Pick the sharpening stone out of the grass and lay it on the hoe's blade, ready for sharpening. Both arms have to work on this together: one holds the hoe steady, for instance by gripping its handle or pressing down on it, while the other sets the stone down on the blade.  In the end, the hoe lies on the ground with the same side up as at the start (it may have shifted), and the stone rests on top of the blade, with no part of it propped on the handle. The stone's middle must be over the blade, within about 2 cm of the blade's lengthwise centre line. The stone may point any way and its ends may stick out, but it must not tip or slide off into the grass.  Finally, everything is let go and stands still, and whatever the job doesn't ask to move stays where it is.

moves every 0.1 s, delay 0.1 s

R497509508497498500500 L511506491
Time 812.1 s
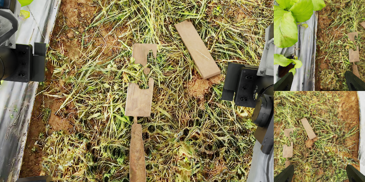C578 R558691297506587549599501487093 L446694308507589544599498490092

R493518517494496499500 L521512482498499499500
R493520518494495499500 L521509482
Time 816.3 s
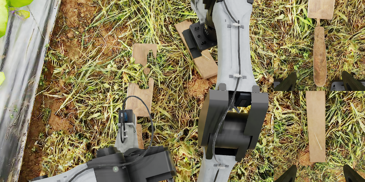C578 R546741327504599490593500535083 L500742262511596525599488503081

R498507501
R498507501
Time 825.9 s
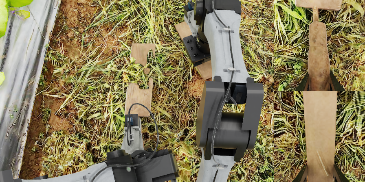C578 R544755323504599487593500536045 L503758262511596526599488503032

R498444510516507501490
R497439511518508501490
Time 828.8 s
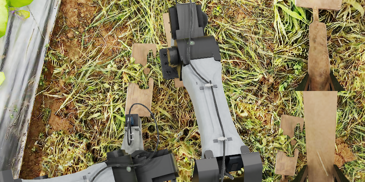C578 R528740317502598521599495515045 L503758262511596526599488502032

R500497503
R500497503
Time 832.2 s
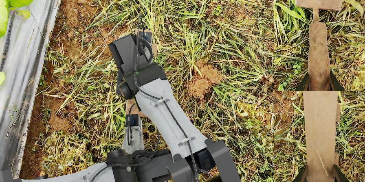C578 R504753309499597526600503491045 L503758262511596525599488502032

R507520489494500496490
R507519490494500496490
R507519490494500496490
R507519490494500496490
R507519490494500496490
R507519490494500496490
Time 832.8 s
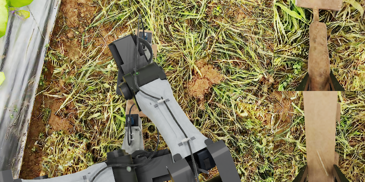C578 R504754309500597525600503491045 L503758262511596525599488502032

R506516491495500496490
R504510495497500497490
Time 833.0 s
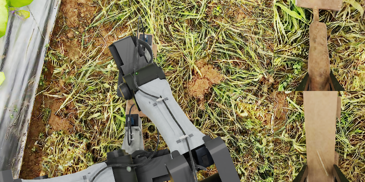C578 R505756308501597523600501491045 L503758262511596525599488502032

R503507496498500498490
R504507496498500498490
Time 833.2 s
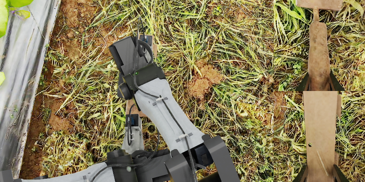C578 R505756308501597523600501491045 L503758262511596525599488502032

R503507496498500498490
R503507496498500498490
R503507496498500498490
R503507496498500498490
R503507496498500498490
R503507496498500498490
R503507496498500498490
R503506496
R503506496
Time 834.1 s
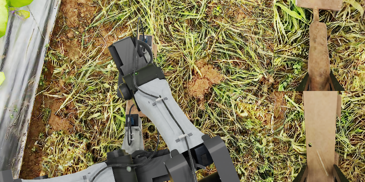C578 R505756308501597523600501491045 L503758262511596525599488502032

R503506496
R502503497498500499527
R502500498498500499527
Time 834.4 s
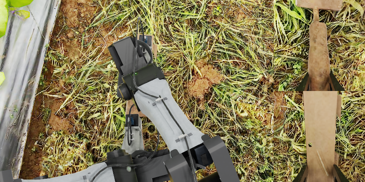C578 R505756308502597523600500491046 L503758262511596525599488502032

R501492499498500499522 L500500500500500500540
R499480501 L500501500500500500540
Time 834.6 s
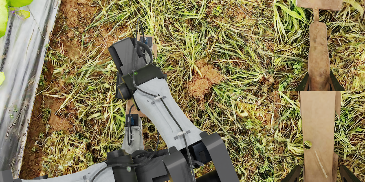C578 R506758307504598521600498491070 L503758263511596526599488503040

R497464505 L498498498499500501526
R495448511504500504500 L496498494496500502500
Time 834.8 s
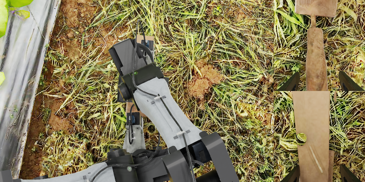C578 R507758303507599515599494491070 L504757264512595529599486503072

R493450515507500505500 L496498493496500501500
R498441516509500506500 L494479492495501501500
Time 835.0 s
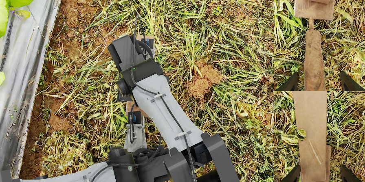C578 R507754304508599514599494491070 L505755265513595530599486503073

R505434513507500505500 L491460491495501502500
R512428514508500506500 L493447492496501499500
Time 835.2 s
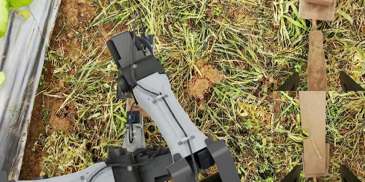C578 R508749304508599514599493491070 L503751264510595529599489503073

R518427517509500507500 L491447493496501498500
R521436514509499506500 L486462492495501500500
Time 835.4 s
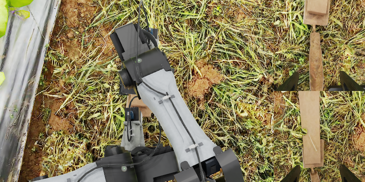C578 R510740305508599515599493490070 L503740264512595530599487503073

R520446511508498506500 L486474493495501500500
R513461507507498506500 L489492492495501501500
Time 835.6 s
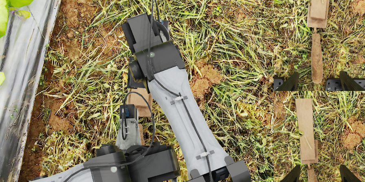C578 R516732307508598516599493489070 L501731264513594530599485503073

R508472506506498506500 L491504492494501502500
R502478504505497506500 L492510491494502503500
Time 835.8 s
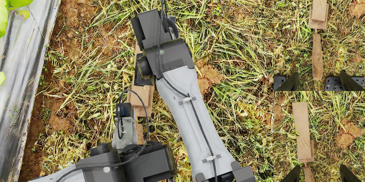C578 R518731308509598516599493490070 L500730264514594531599484503073

R500478503505498507500 L492511491494502504500
R498478502505498507500 L492511490494502504500
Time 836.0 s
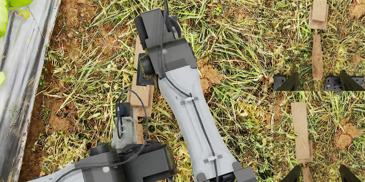C578 R519731308509598516599493490070 L500730265514594531599484503073

R497478502505499507500 L492511490494502504500
R496478502505499507500 L492511490494502504500
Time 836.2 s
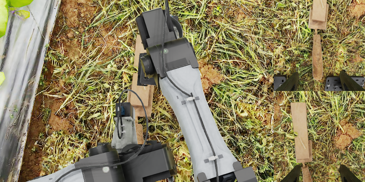C578 R519731308508598516599493491070 L500729265514594531599484503073

R496478502505500507500 L492512490494502504500
R496478502505500507500 L492512490494502504500
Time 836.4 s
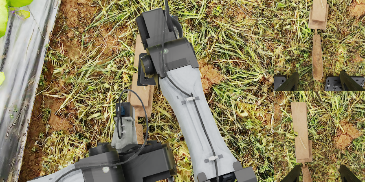C578 R519731308508598516599493491070 L500729265514594531599484503073

R496478502505500507500 L491512490494502504500
R496478502505500507500 L492511490494502504500
R496478502505500506500 L492511490494502504500
R497480503505500505500 L492512490494502504500
